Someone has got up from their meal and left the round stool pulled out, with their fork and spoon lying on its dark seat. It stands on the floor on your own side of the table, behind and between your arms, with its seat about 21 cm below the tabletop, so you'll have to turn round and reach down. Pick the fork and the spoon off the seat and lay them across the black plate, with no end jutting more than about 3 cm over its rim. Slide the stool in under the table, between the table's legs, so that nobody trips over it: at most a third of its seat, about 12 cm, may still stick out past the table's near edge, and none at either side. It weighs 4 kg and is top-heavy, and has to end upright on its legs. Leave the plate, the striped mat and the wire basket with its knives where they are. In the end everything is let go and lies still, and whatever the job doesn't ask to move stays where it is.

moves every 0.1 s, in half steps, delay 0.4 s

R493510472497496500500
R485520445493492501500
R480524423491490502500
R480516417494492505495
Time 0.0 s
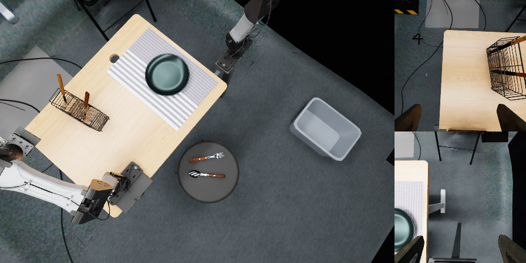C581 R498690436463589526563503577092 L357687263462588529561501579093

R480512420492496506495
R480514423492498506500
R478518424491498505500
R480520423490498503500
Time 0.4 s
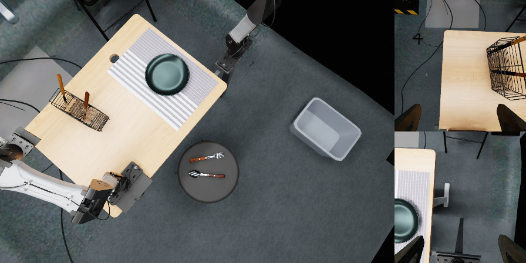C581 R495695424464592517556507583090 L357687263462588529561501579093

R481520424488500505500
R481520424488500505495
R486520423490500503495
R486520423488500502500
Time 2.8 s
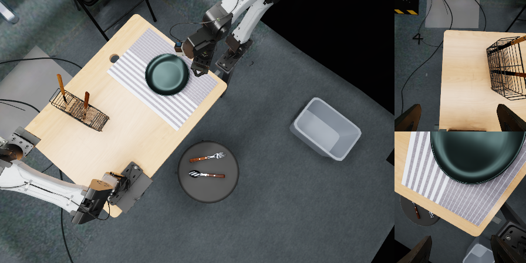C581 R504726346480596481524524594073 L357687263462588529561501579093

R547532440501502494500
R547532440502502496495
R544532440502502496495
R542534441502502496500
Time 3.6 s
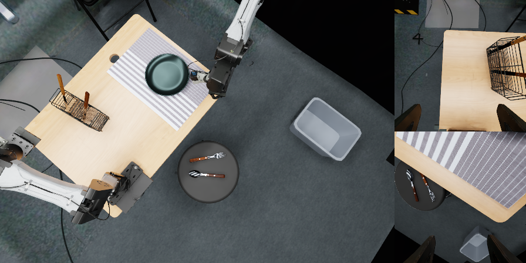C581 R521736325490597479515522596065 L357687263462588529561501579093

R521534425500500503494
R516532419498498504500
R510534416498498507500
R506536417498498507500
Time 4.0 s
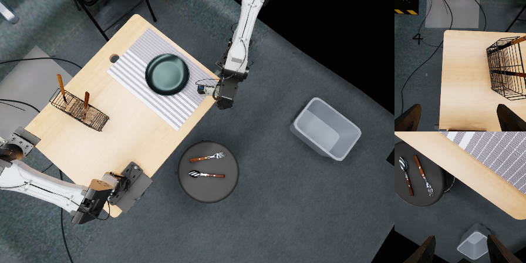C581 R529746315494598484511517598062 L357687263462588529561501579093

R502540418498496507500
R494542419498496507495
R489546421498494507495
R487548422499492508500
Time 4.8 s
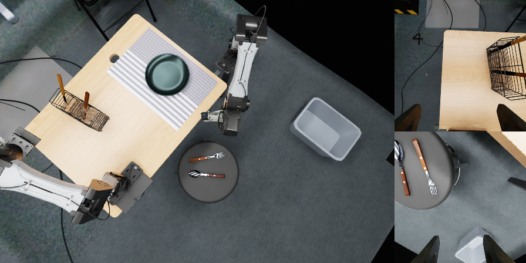C581 R532765295493599489505511599055 L357687263462588529561501579093

R460556434501488510495
R453556435501488510500
R447556437501488510500
R446558438502488509500
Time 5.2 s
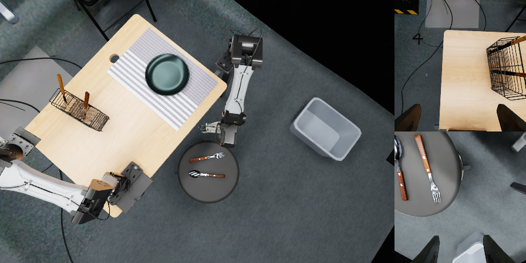C581 R530775287492599492500508600054 L357687263462588529561501579093

R449558439501488507500
R450558440502488509494
R449560446504490507494
R452558449504490507500
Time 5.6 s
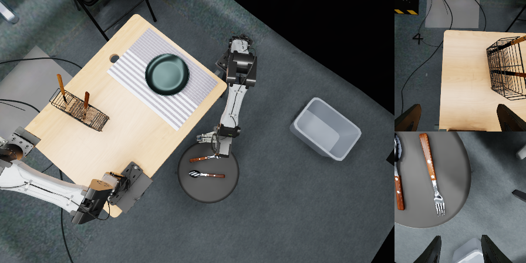C581 R525786279491599494494505600051 L357687263462588529561501579093

R461540465504492507500
R464532470504494507500
R467526470502494506500
R467528467499494506500
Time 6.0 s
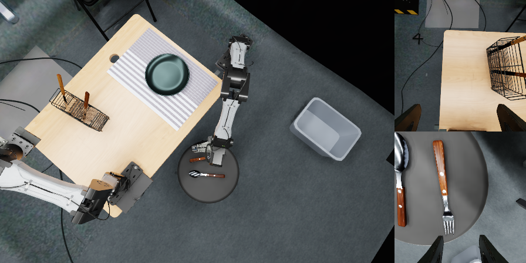C581 R519798268489599495488504599045 L357687263462588529561501579093

R468528477502496506500
R470524483502496506500
R473520483
R476516484
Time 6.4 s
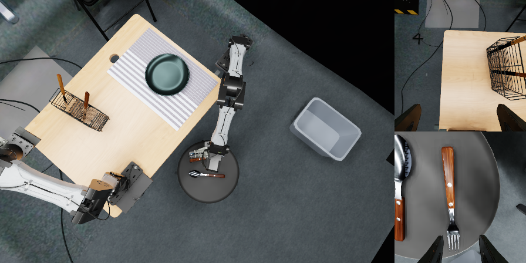C581 R516802265489599496484502599045 L357687263462588529561501579093

R476514484501498504500
R476516486
R476516486
R478512492
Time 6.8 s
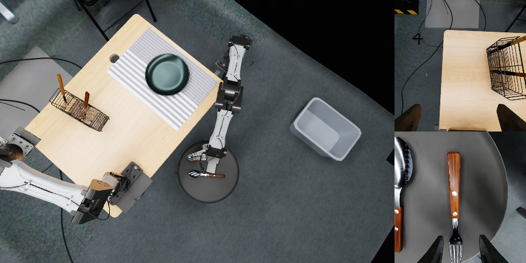C581 R514806262488599497482501598045 L357687263462588529561501579093

R481508495
R482504494
R482504494
R483504496
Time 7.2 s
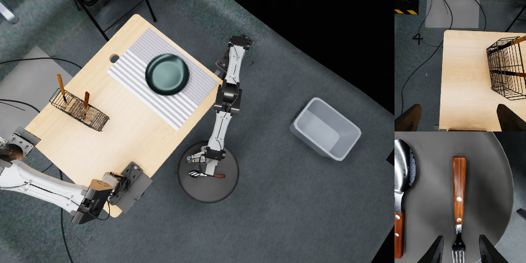C581 R513808261488599498481500598045 L357687263462588529561501579093

R485504497
R486504499
R490502498
R496500498
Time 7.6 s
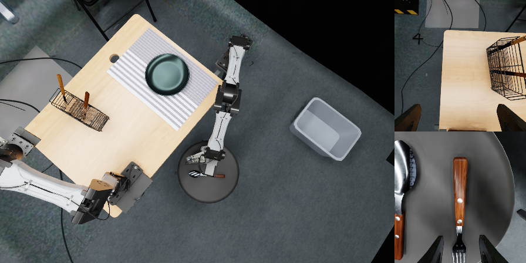C581 R513808261488599498481500598045 L357687263462588529561501579093

hold
hold
hold
R500518500500502500500
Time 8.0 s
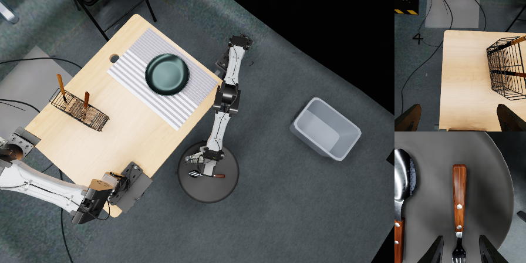C581 R511809260487599498482500598045 L357687263462588529561501579093

R500536500
R501548504
R501550504
R499538496
R497528490
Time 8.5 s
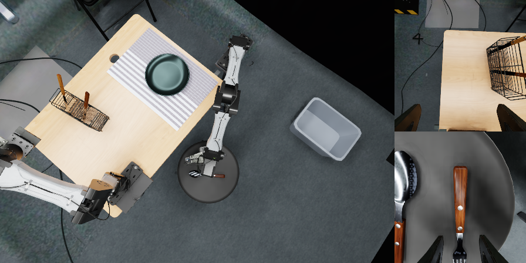C581 R511810260486599498482500598045 L357687263462588529561501579093

R498518491
R500516500
R501516504
R501516504
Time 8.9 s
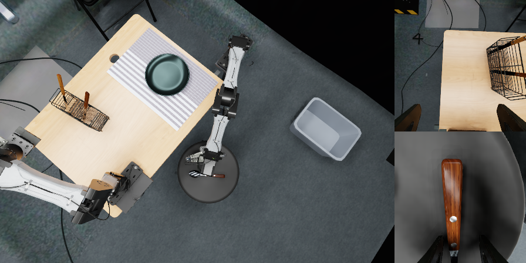C581 R511817262487599500482498598045 L357687263462588529561501579093

R501516504
R501516504
R502516506502504499460
R502516506502504499460
R502516512504504499480
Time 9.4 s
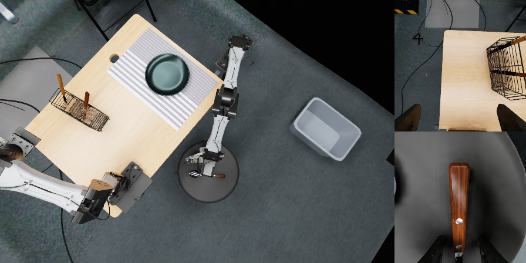C581 R511817260486599498482499598045 L357687263462588529561501579093

R503514513504502499488
R502514512504502499488
R503514513504502499488
R503480513
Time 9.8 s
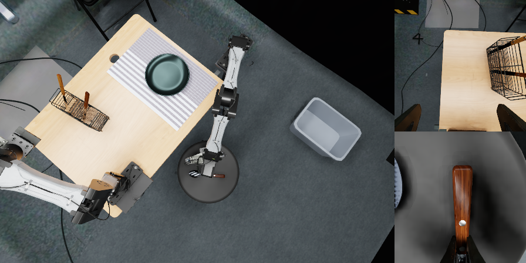C581 R510817259486599497482500598013 L357687263462588529561501579093

R503446513
R503448513
R500450503
R499450490
R499450490
R499450490
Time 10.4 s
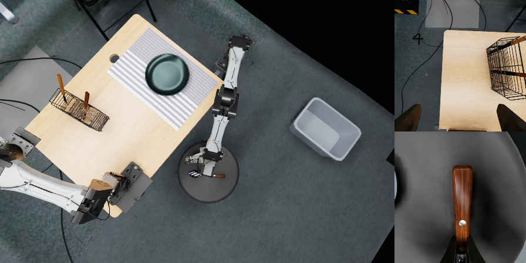C581 R511817261486599499482498598013 L357687263462588529561501579093

R499450490
R498450478493502501490
R495454473490502501490
R497462474490502501490
R499476483493502501490
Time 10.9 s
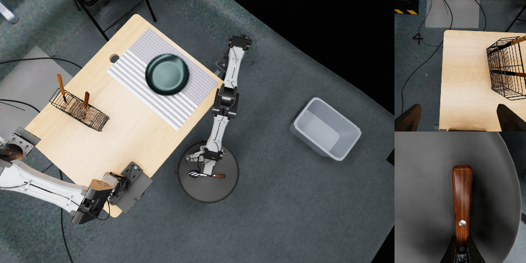C581 R511817264487599502482495598013 L357687263462588529561501579093

R502494496
R503506503
R504510505
R504510505
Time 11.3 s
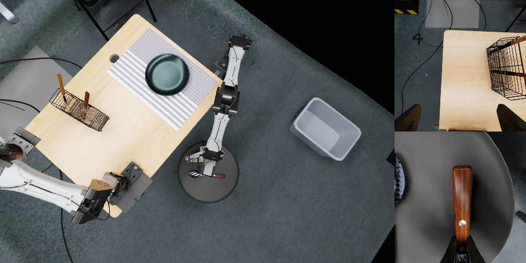C581 R511811261486599499483498598013 L357687263462588529561501579093

R504508505
R501508504
R501508504
R503508503
R501508504
R501508504
R501508504
R501508504
R501506504
R501506504
R503506503
R503506503
R501506502
R507488512 L527504514497514500500
R515468521 L552510527496528501500
R522438526499492498490 L574512535496538501495
R521394503489486499490 L584504534495542504495
R517374480482482500490 L585502533500540503495
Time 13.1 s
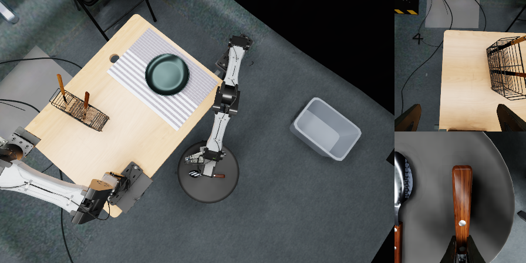C581 R511811262486599500483498599013 L358687264462588529562501579093

R518380475480480501490 L584504534500536500500
R523402486484480500490 L581508534502532499500
R529412504490478498490 L581508534502530496500
R535406510490478498490 L581508531503526495500
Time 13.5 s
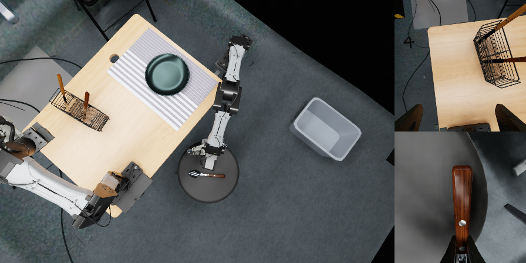C581 R514806272489599505482493598013 L370690271470589534577502564087

R535396507489478499490 L580508530503524495500
R535386505486478499490 L580512527502524493494
R536386506486478499490 L580512524502524493494
R536392515490478498490 L577514524503524495500
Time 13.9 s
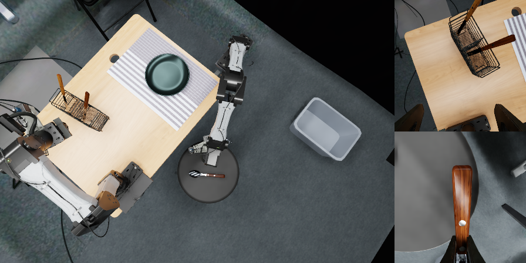C581 R517797275490599503476494597013 L381692277478590538587501549086

R537398519490478498490 L578514518503522495500
R536400522492478496490 L580516514503522495500
R536400525492478496490 L577518511502522493500
R529400525490478498490 L578522506501522494495
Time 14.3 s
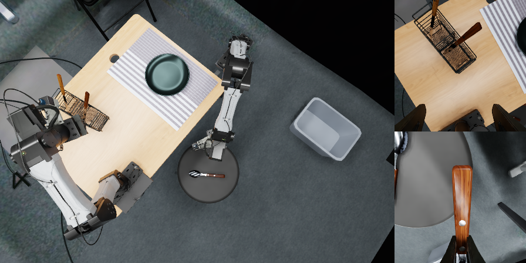C581 R522781280491600499468498595013 L397696284490591540595497530081

R523402530490478498490 L578526503501522494495
R520406536492478499490 L577526498501522494500
R506412542492478499490 L575526492501522494500
R493418548492478499490 L573528488501522494500
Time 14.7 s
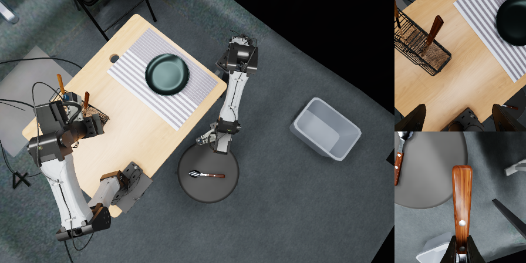C581 R526769286494600498461499592013 L411700287500592540599493514079

R485424551493478498490 L574530485501522494500
R465436555493478498490 L571532479499522496495
R452448555493478501490 L569536476499524496495
R449456558493478501490 L565536475499522496500
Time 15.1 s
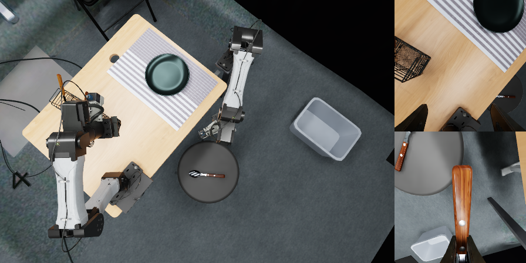C581 R527758293495600497454500589013 L423705287509592538600491499077

R445464556494476499490 L564536470499522496500
R441470554494474499490 L563536466497524497500
R439476551494474502490 L561536464499524498500
R439478551494474502490 L560538463499522498494
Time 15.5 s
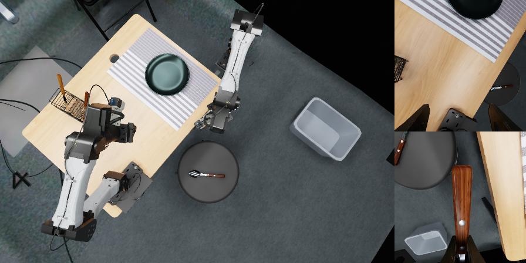C581 R521751303496600496448502586013 L436712284517593534598488483072

R439478551494472502490 L560538463499522498494
R437480550494472502490 L556538464499522498500
R439482551494472502490 L557540465499522498500
R439482551493472504490 L557542463497522500500
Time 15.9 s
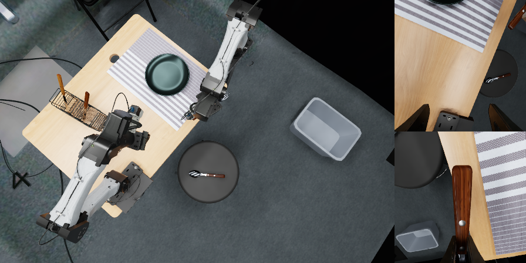C581 R509748314497600496443501582013 L449720278524593527593487465069

R440482550493472504490 L557544463496522501500
R438482547493472504490 L556548464496522501495
R436484545492470506490 L556550467497522503495
R435484544492470506490 L554552465497524503500
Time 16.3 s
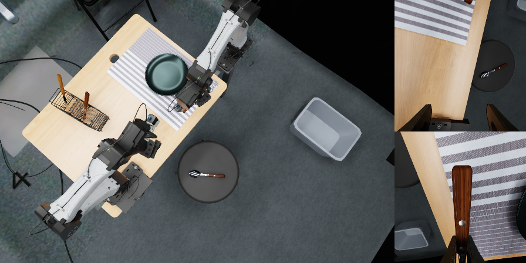C581 R499748322497600496438502578013 L459726272528593523587485452067

R432486541492470506490 L551554465498524504500
R427488538492472506490 L551556465499524506500
R422490534491472508490 L550556466499524506500
R418490532492472509490 L548558467499524506494
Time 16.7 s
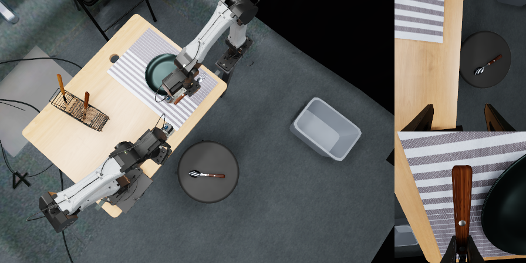C581 R489748332498600495432502573013 L469734267531593517578484440063

R416490534492472509490 L546560467502524506494
R415490532492472509490 L546562467502526506500
R416502531492472509490 L541564468502526506500
R419512531492472509490 L541566471504528507500
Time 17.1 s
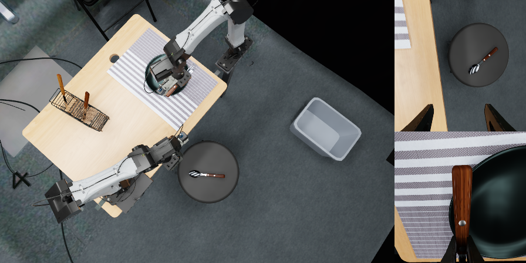C581 R478749343498600494426503567013 L481745261532594510567485427060

R423520530492474509490 L540566469505530506500
R440520519494478508490 L538568471505530506495
R455520506494484508490 L537570472508532506495
R465518495494486508490 L535570473508532506500
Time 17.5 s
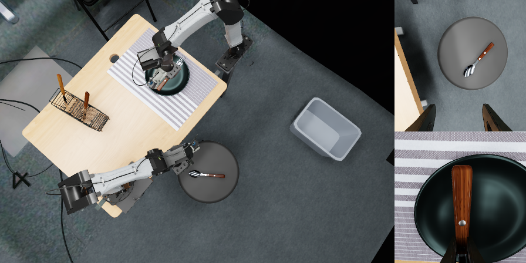C581 R467750350497600493421502562013 L489754256532594507558486420057

R472514495492490506490 L535572473508532506500
R482514497495494504490 L538570476508532506500
R486516496496494501490 L542566478508532504500
R491512495496494501490 L550562482510532499494
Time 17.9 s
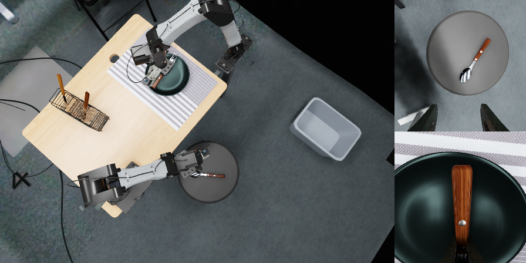C581 R460756355496600492417501556013 L496766251531595504545489412053

R493508495496496501490 L558558482510532497494
R496508495 L556560482509532498500
R497508497497496500516 L554564484510534499500
R500508497499496498516 L556564482510534499500
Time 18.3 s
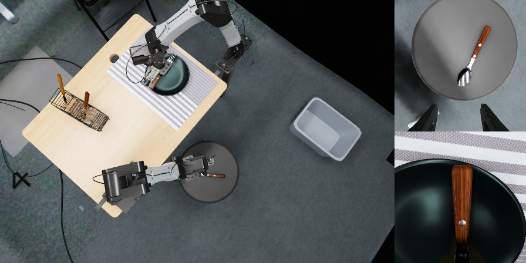C581 R458758355494599490416500554013 L501781246527596501530493405050

R500508497499496498513 L556564482510534497500
R500490497 L556564482510534497495
R500472497 L554566481509534498495
R499458498 L554568481509534498500
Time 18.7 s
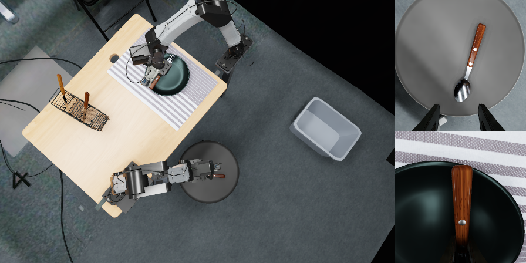C581 R457758355493599490416500554022 L506792244526597500517495402048

R512436493499488506500 L541542487507524496500
R521416485500476516500 L529516494505516496500
R529404481501470520500 L524498498503508495500
R549416477503466519500 L526496499503506495500
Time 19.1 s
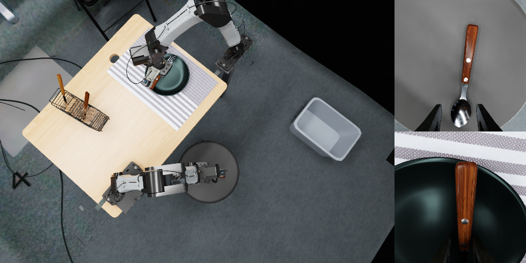C581 R459759355497599491415502553028 L513804240525597499501499400043

R570442478507464515500 L521498500503504495500
R578462481509464511500 L521498500503504495500
R556470489508474509500 L516500500
R543470493506478510500 L507500499
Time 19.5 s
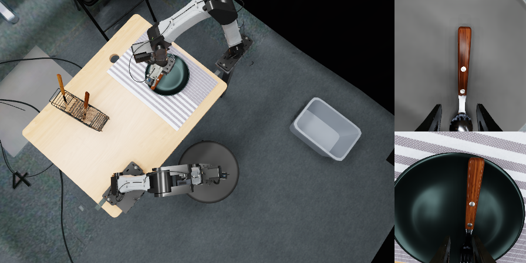C581 R463750354495599490411500546028 L515808239524597499494500400043

R540472495506480510500
R540472492506480510500
R536470493505484509500
R530474496505486509500
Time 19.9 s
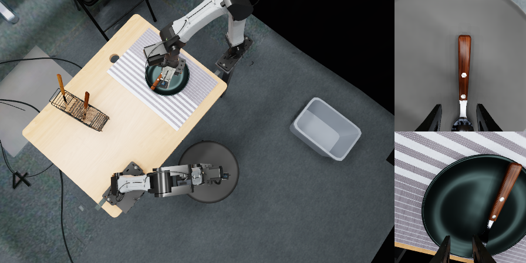C581 R475746351494599491405496530028 L517808239526597499493501400043

R526478497504488507500
R524478498504490507500
R522478498504490507500
R522478498504490507500
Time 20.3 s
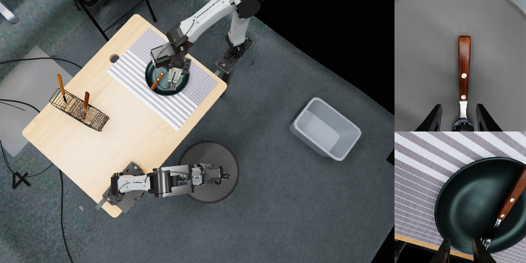C581 R480745349492599492403494523028 L517808239526597500492502400043

R520478499504490507500
R516480500504494507500
R511482501504496507500
R508484504502496506500
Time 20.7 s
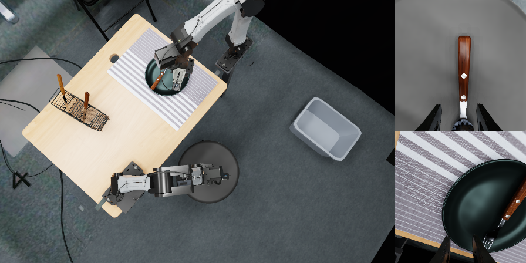C581 R483744349492599492402493518028 L517808239526597500492502400043

R507484502502496506500
R507482502502498506500
R505482503502498506500
R504486502
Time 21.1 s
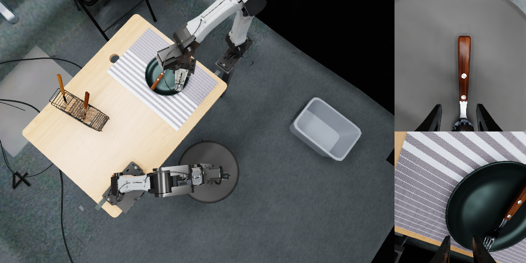C581 R484743348491599493402493516028 L517808239526597500492502400043

R501492502
hold
hold
hold
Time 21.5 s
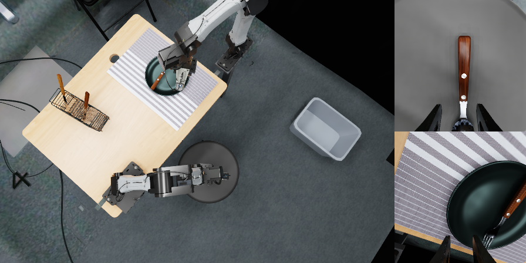C581 R485742349490599493402491515028 L517808239526597500492502400043

hold
L505514496500502500500
L508526494500504500500
L506538492
L502542493
L502536496
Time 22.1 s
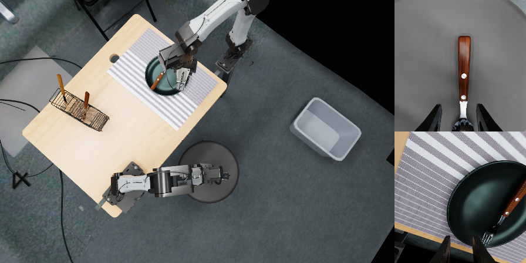C581 R485741349489599494402490515028 L518808239527596500492502400043

L502532499
L500518500
L498508501
L497504500
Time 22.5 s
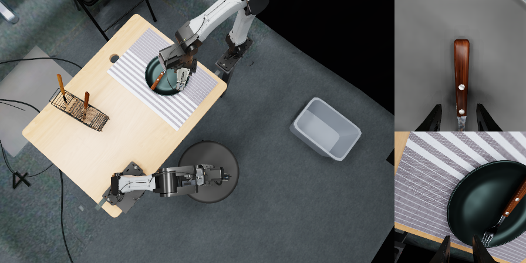C581 R485741349489599494402490515028 L519814238526596499491502400043

L497504500
L497504500
L496504501
L496504501500500503460
